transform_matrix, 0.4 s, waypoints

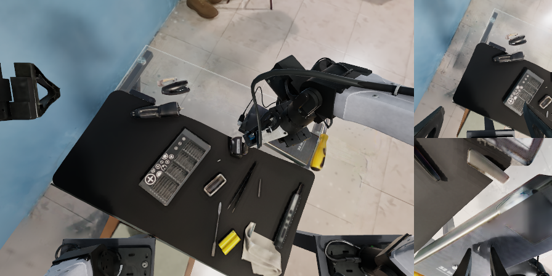R 311 -118 43, 3 1 -100, 93 38 3, 20. L 279 348 317, 48 -2 -87, -2 -100 1, 92. Camera 118 85 587, 32 -2 -95, -1 -100 2
right matrix: -0.377 0.926 0.028 0.311 0.926 0.377 0.014 -0.118 0.003 0.031 -1.000 0.043; gripper: 0.020
left matrix: 0.875 -0.016 0.484 0.279 -0.010 -1.000 -0.016 0.348 0.484 0.009 -0.875 0.317; gripper: 0.092

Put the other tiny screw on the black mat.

right matrix: -0.377 0.926 0.007 0.309 0.926 0.377 -0.001 -0.119 -0.003 0.006 -1.000 0.035
left matrix: 0.875 -0.016 0.485 0.279 -0.009 -1.000 -0.016 0.348 0.485 0.009 -0.875 0.317
